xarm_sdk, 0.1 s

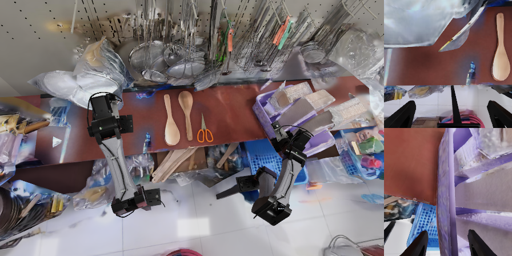R 193 -419 157, 63 -25 -73, 21 -86 47, 53. L 277 353 299, 46 -1 -89, -1 -100 0, 92. Camera -104 211 1121, 37 -18 -91, -15 -98 13
right.set_servo_cartesian([192.7, -419.3, 157.4, 147.0, -29.4, 31.3])
right.set_gripper_position(489)
left.set_servo_cartesian([276.8, 352.9, 299.3, 179.9, -27.3, -0.6])
left.set_gripper_position(850)

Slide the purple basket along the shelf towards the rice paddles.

right.set_servo_cartesian([198.1, -417.5, 163.4, 145.1, -30.7, 33.7])
right.set_gripper_position(477)
